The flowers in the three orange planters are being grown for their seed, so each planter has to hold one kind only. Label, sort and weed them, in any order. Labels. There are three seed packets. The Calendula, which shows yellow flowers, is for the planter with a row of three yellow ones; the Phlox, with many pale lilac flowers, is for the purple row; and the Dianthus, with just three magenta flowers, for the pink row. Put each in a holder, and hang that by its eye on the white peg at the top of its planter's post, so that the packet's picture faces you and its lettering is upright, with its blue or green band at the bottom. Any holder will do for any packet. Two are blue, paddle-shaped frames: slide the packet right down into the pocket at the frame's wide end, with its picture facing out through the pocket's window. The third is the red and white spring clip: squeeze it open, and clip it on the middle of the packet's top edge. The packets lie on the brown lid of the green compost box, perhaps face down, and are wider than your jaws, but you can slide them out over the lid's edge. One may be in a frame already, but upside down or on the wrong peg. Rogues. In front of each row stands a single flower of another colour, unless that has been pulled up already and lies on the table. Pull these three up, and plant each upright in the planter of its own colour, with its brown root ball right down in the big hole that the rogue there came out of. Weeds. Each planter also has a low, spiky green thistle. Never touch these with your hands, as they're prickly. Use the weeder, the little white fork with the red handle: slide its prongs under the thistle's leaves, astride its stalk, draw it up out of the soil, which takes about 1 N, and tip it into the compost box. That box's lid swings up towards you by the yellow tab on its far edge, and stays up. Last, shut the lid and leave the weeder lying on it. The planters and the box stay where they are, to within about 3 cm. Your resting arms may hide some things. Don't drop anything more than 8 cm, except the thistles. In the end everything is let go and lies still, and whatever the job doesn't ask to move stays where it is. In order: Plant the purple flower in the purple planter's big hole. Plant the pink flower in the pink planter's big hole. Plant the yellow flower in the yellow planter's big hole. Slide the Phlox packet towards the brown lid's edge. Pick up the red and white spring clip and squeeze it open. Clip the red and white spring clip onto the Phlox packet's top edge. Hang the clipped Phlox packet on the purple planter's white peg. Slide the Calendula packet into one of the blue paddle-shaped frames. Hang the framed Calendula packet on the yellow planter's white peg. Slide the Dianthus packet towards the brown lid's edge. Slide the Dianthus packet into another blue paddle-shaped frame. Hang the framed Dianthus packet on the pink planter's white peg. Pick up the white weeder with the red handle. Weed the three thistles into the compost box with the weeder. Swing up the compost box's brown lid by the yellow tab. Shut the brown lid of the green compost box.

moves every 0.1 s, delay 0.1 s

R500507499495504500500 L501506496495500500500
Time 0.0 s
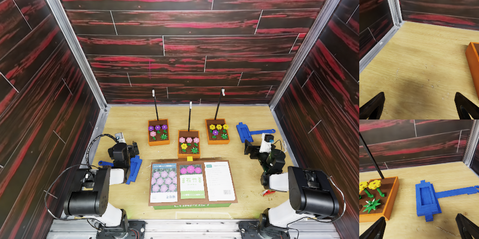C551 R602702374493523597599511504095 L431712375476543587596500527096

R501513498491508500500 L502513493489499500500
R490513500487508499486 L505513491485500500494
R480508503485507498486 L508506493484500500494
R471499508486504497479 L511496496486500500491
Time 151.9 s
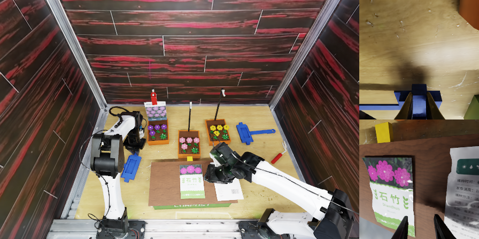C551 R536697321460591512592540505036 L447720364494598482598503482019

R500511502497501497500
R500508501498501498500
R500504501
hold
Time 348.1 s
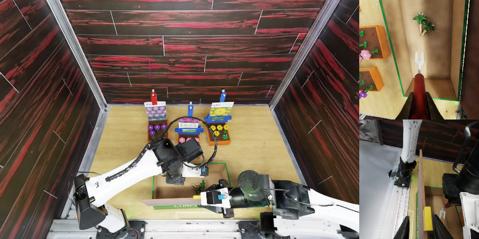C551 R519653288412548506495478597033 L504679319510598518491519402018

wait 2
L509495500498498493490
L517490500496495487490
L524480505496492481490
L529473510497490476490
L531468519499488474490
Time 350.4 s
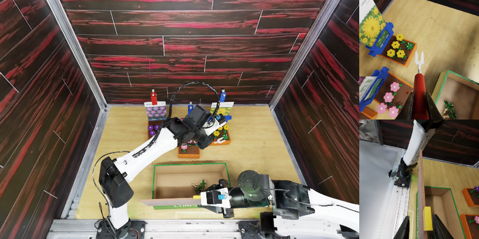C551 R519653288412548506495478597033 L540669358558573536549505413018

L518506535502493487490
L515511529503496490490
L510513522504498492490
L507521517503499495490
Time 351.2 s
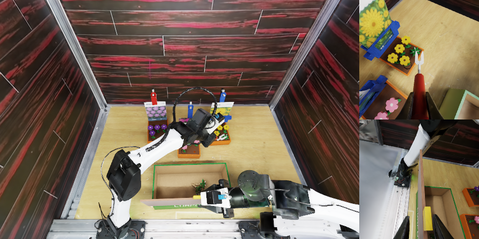C551 R519653288412548506495478597033 L544681366559570539555501416018

L501512508502500497490
L502508509502500497490
L501510508502500497490
L500513507
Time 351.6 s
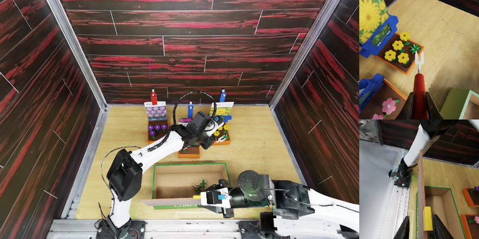C551 R519653288412548506495478597033 L544685366559570539555501416018

L499514506501500498490
L500512507
L500510507501500498490
L500509507
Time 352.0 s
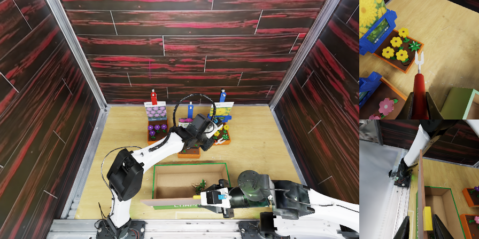C551 R519653288412548506495478597033 L544688366559571539555501416018

L500507507
L500506507
L500504507
L500504507
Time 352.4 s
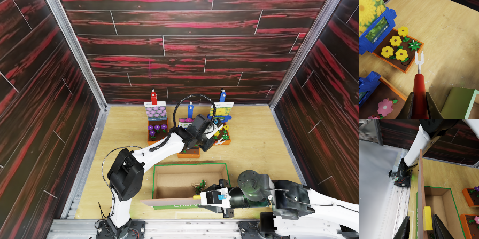C551 R519653288412548506495478597033 L544689366558571539555501416018

L500504507
L500504506
L500503503
hold
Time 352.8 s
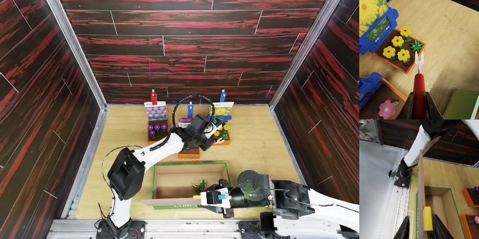C551 R519653288412548506495478597033 L544691368559570540556500417018

L501498500
L501498500
hold
hold
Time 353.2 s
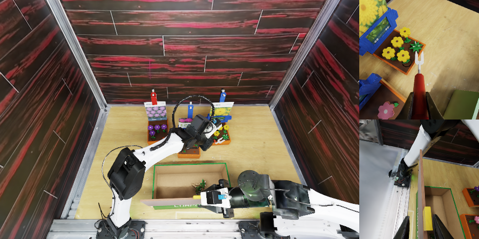C551 R519653288412548506495478597033 L544691368560570539555500417018

hold
L499505504500500501490
L499512507499499502490
L499516509498499502490
L499516510498499503490
L500508507
L502498505
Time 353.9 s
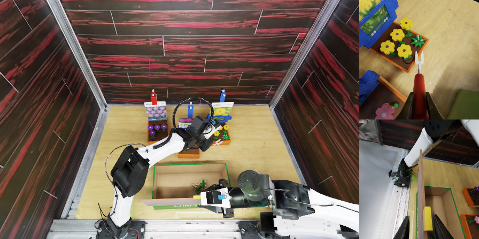C551 R519653288412548506495478597033 L543697370557573538556499417018

L507495506
L511496509501500499490
L514497510501501499490
L514500509
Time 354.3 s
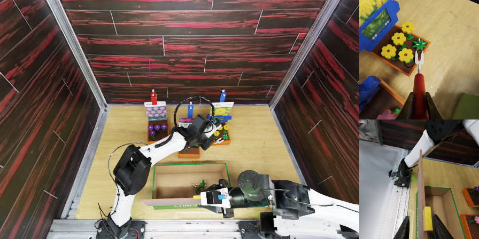C551 R519653288412548506495478597033 L545697372558572539556500417018

L515499509501501499490
L515499508
L516498507501501499490
L516498508502501499490
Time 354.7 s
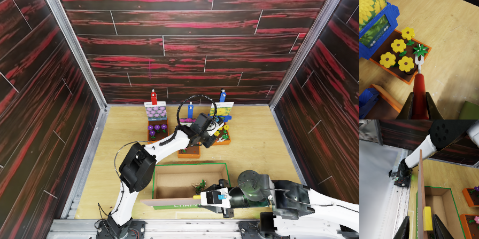C551 R519653288412548506495478597033 L549698375559571539555499417018

L511498506
L506497504
L504496501
L503495501
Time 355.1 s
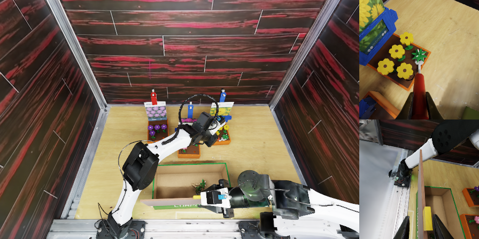C551 R519653288412548506495478597033 L551698377560570538555498416018

L503489501503499500490
L502484500503499499490
L501476499504499498490
L500468498505499497490
L499460497506499496490
L498452496508499495490
L497448495508499493490
L495450494508500493490
L494459494508500491490
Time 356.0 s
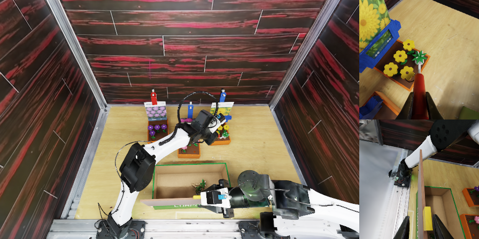C551 R519653288412548506495478597033 L551691376562567541555500416018

L493468495508500490490
L494473495507501488490
L495471497508501486490
L497469500507501488490
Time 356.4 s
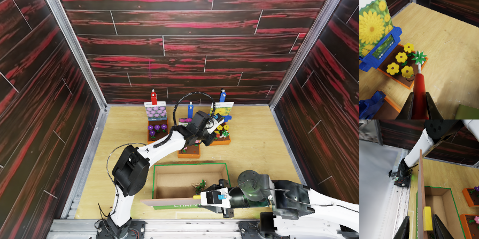C551 R519653288412548506495478597033 L548688374566562542554500416018

L500467502507500490490
L503467502506500492490
L502471500505500493490
L501474498504500494490
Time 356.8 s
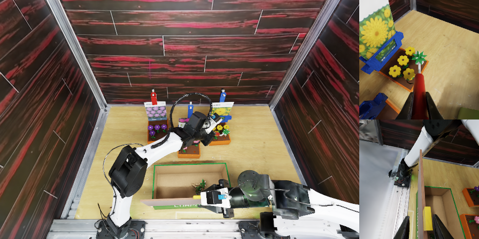C551 R519653288412548506495478597033 L548687375569557544554500416018

L500475498503500495490
L500478498503500496490
L500486499502500497490
L501495500
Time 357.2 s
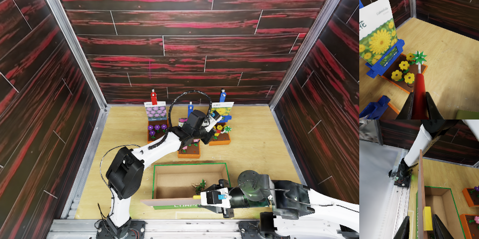C551 R519653288412548506495478597033 L548681374572553545554500416018

L501502500
L500504500
L500504500
L500504500
L500504500
L500504500
L500504500
L500504500
L500504500
L500504500
L500504500
L500504500
L500504500
L500504500
L500504500
L500504500
L495503489498506503490
L490502479497512505490
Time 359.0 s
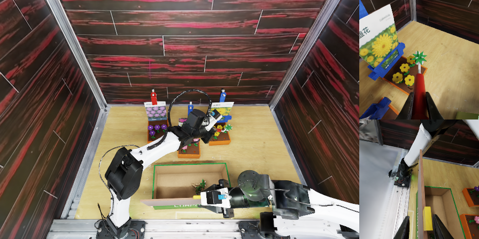C551 R519653288412548506495478597033 L548679374573552545553500415018

L480496470498515505490
L472484465500516504490
L471471467502515502490
L471463468504515499490
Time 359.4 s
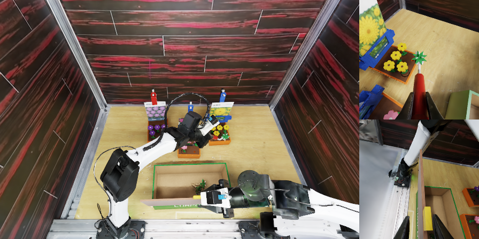C551 R519653288412548506495478597033 L542683367574558534543498410018

L470466467505514499490
L466475464503514501490
L465479463503514501490
L466481463502513501490
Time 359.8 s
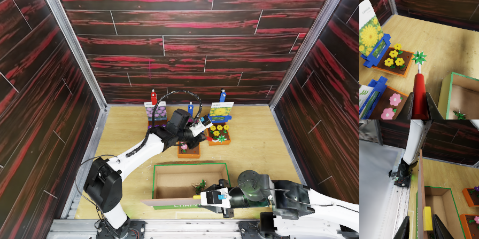C551 R519653288412548506495478597033 L533674359578557527532501405018

L465483461502513501490
L475487469501511501490
L475488467500511500490
L473491465499512500490
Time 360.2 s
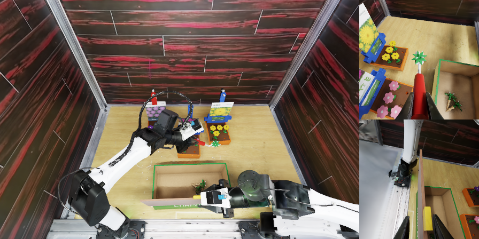C551 R519653288412548506495478597033 L523669351580556520523503403018

L467492460498512500490
L473490465499511500490
L474490463499511499490
L473493461498512498490
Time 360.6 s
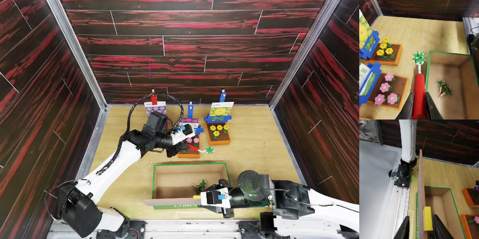C551 R519653288412548506495478597033 L515667344581557515516503401018

L467496457496513498490
L474495463496511498490
L474495462497511498490
L472497460497511497490
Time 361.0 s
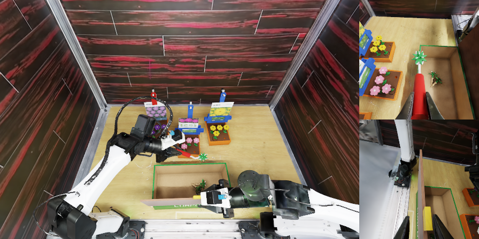C551 R519653288412548506495478597033 L506666336582556508509502400018

L469498461497510497490
L468497462497508496490
L469497463498507496490
L472499466497505496490
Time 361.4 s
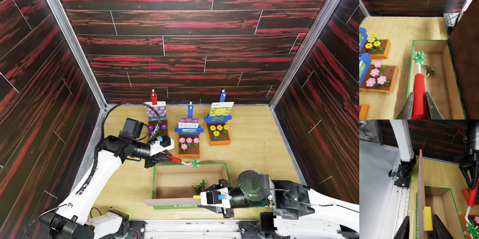C551 R519653288412548506495478597033 L495666330583556505505502400018

L477499469498505496490
L484500475497503498490
L487502481497501500490
L491505489496498507490
